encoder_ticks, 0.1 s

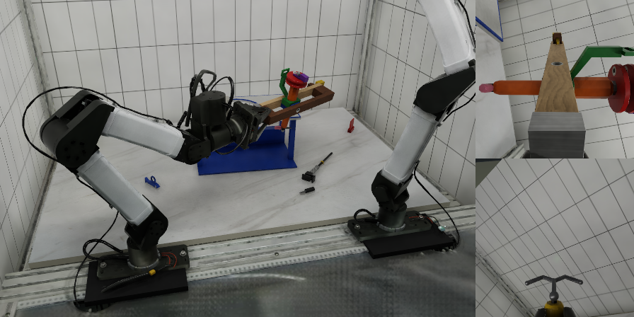R joints 34 75 132 -48 17 31, 257 -195 641, 95 28 13, 31 -78 -54, 11. L joints -64 60 27 34 -6 -75, 175 -21 262, 52 -85 0, -21 -13 97, 24. Camera -759 259 685, 85 -19 -49, -22 -98 0
2434,2906,3545,1500,2241,2396,11,1320,2736,2352,2436,1977,1190,24

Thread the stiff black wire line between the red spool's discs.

2435,2907,3556,1524,2225,2389,0,1320,2736,2352,2436,1977,1190,0
